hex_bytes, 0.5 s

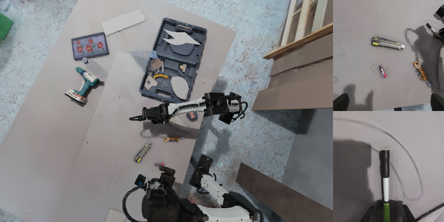R -85 921 47, -33 94 -7, -22 0 97, 32. L -47 622 -224, -42 88 21, 45 0 89, 94. Camera 938, 0 100 9, 100 0 0

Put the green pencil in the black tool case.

7967EB83A80F7B8816A8D800800800800800800000
